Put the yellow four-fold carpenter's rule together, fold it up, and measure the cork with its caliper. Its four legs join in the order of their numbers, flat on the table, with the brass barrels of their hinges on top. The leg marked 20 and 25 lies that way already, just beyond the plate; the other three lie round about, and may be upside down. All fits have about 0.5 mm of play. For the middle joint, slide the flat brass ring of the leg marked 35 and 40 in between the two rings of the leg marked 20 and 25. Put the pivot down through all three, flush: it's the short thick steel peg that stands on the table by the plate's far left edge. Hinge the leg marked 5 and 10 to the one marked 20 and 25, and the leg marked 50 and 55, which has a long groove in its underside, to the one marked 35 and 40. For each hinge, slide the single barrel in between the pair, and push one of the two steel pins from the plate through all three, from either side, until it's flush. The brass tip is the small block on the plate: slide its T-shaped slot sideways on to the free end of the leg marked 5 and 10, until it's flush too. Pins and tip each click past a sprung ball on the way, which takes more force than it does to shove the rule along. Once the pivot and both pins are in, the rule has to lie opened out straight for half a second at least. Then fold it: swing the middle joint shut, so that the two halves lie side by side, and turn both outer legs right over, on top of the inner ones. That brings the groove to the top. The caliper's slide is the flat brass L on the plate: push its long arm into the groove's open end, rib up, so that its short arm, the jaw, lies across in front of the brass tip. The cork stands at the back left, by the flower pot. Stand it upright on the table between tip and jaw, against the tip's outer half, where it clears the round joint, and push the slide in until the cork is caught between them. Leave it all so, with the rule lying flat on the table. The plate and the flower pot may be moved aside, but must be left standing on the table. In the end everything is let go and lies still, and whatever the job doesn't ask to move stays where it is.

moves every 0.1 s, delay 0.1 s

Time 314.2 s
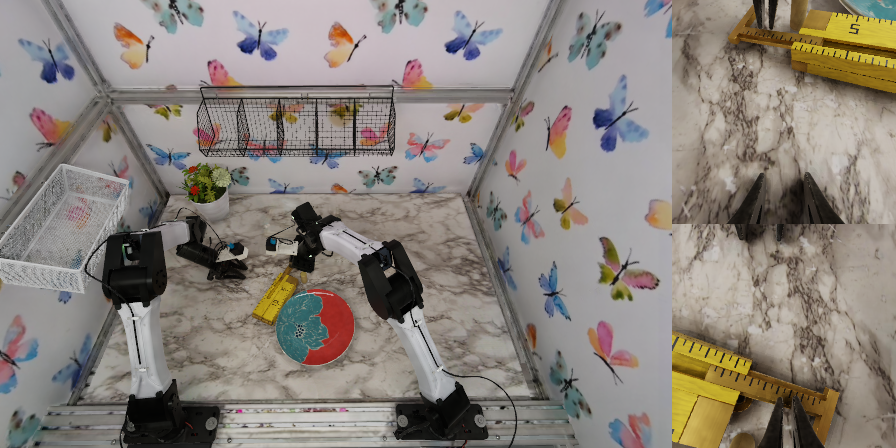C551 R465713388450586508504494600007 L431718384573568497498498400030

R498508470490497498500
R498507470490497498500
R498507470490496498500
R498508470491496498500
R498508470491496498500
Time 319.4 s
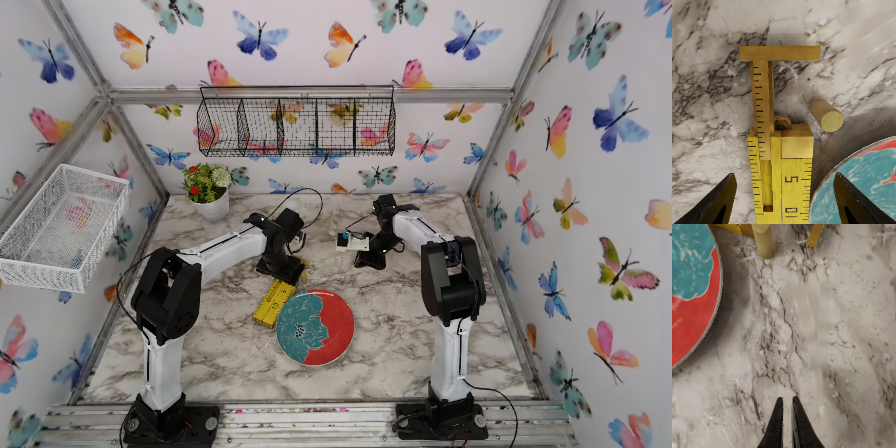C551 R515705383451587499505504600007 L464707374504599512592501460076

R502500502 L501499502
R501500502 L502499501
hold
hold
L500499500499500499500
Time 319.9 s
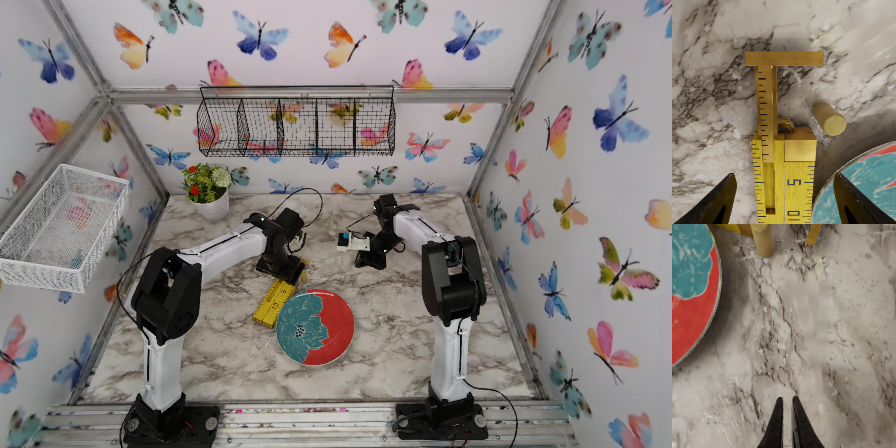C551 R515705384451587499505504600007 L464707375504599513592501460076

hold
hold
hold
L499501498
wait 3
R500500503502500500500
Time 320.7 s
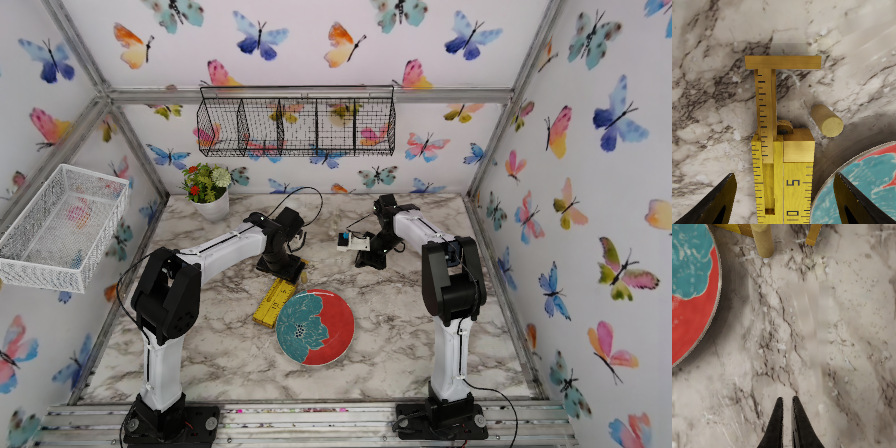C551 R515705384451587499505504600007 L464706375505599513592501460076

R501500503
R501500503
hold
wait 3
L500507500
L500515501
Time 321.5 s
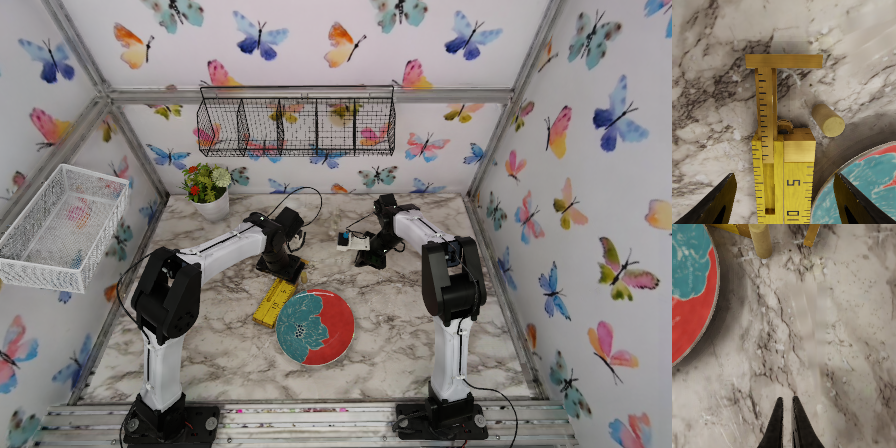C551 R515705384451587500505504600007 L464707375505599513592500460076

L499521501
L498524500
L498522499
L499515500
L500513500
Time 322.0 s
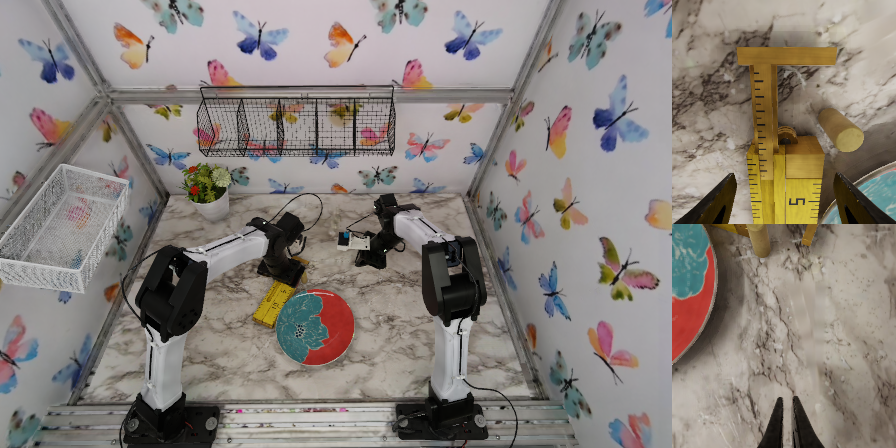C551 R515705384451587500506503600007 L463713375504599512592501460076

L499513500
L498515498
L498516498
L498516498
L498513498
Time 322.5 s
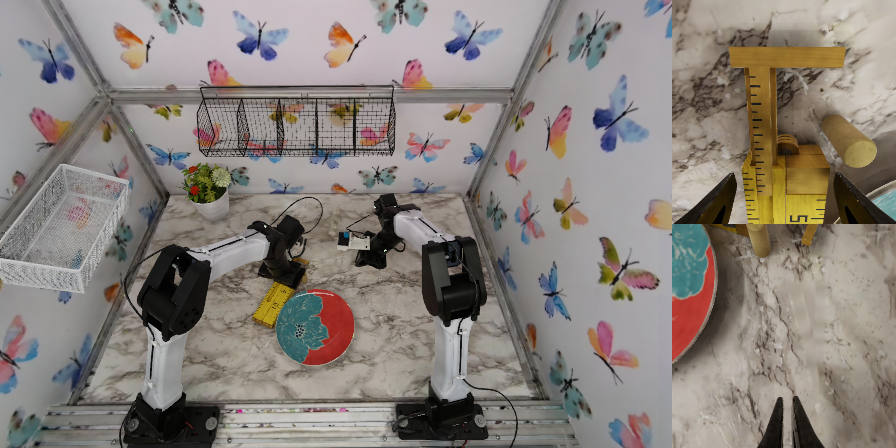C551 R515705384451587500506503600007 L463716376505599512592500460076

L498510498
L498507498
L498506498
L498506497
L498506497
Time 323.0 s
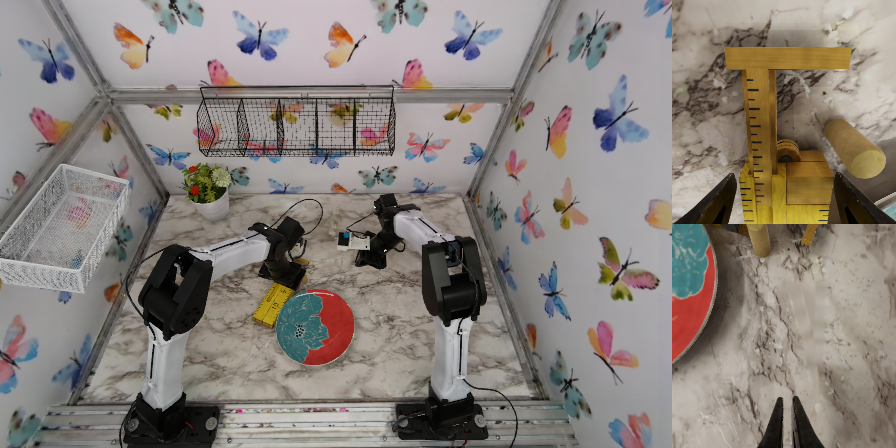C551 R515705384451587500505503600007 L463717376505599513592500460076

L498505497
L499502499
hold
hold
hold
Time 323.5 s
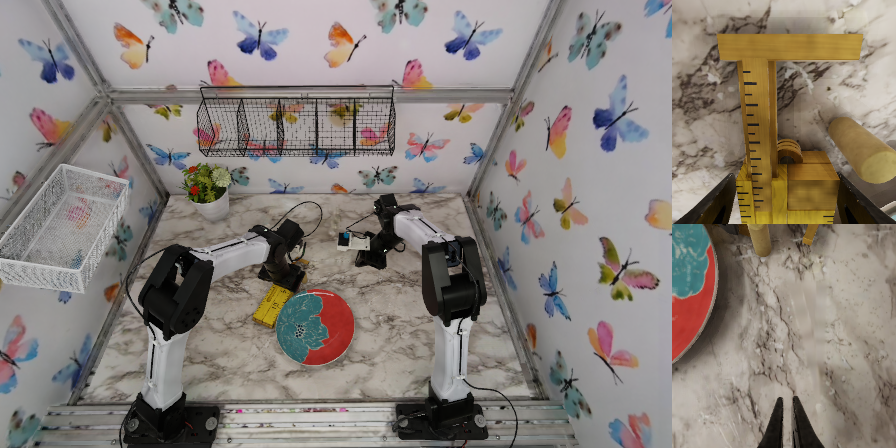C551 R515705384451587500505503600007 L463718375505599512592500460076

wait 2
L500500500500500500495
L500500500500500500495
L500500500500500499490
L500500500500500500490
L500499500500500500490
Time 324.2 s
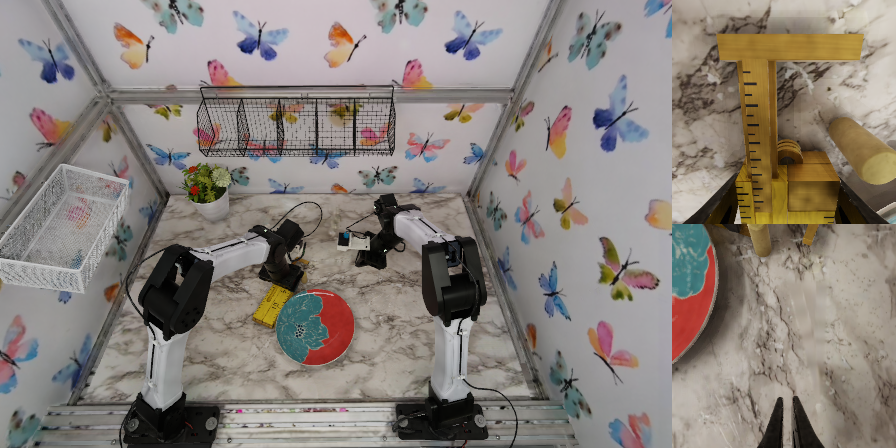C551 R515705384451587500505503600007 L463718375505599512592500460063

L501498501500500500490
L500498501501500500490
L500498501501500500495
L500499501501500500495
L500499502501503500495
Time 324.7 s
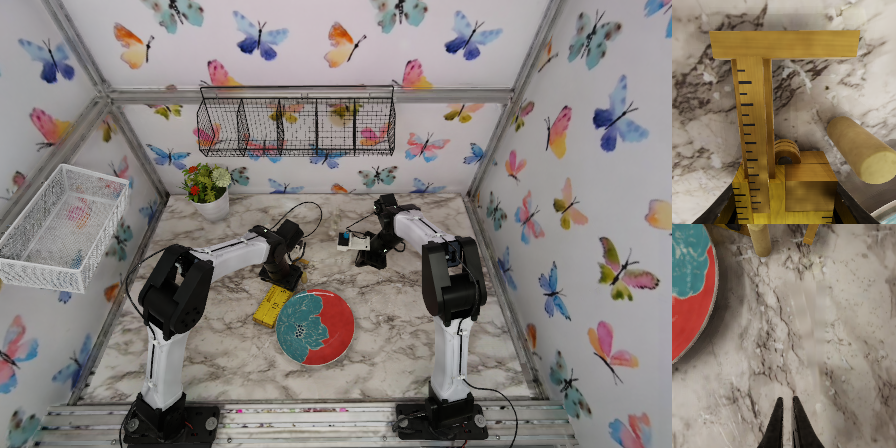C551 R515705384451587500505503600007 L463718375506599512592499460060

L499498503500506500505
L499498505500512500500
L499498508501516500500
L500498511501520500500
L500498513501522500500
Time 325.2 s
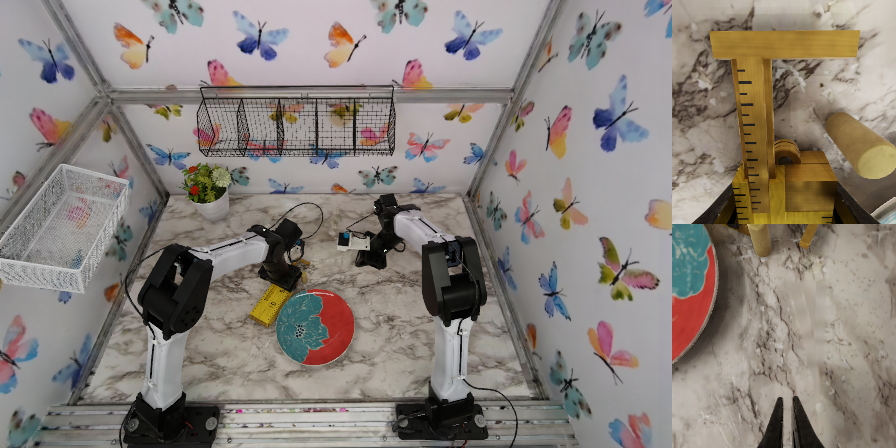C551 R515705384451587500505503600007 L463718375507599510586499449060

L501498513501523499500
L502498512501523499500
L503498511501524499500
L505498512501524499500
L505498511501524499500
